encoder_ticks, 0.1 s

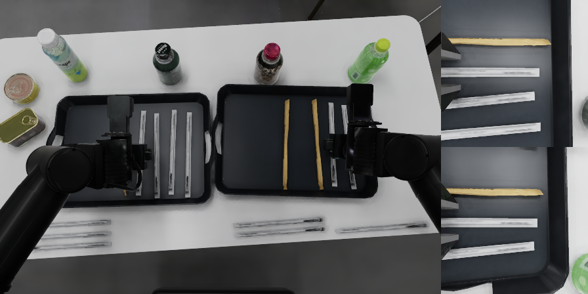R joints -48 -35 55 -62 -91 53 -35, 536 -274 29, 31 0 -95, -3 -100 -1, 30. L joints -41 31 -49 -71 93 53 48, 512 210 29, 31 0 -95, 0 -100 0, 29. Camera 300 3 869, 26 1 -96, 0 -100 -1
1507,1645,2668,1348,1014,2651,1645,30,1583,2402,1488,1244,3102,2652,2590,29

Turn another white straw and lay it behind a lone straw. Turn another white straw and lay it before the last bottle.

1504,1659,2677,1374,1028,2639,1656,6,1580,2391,1480,1267,3087,2641,2574,5
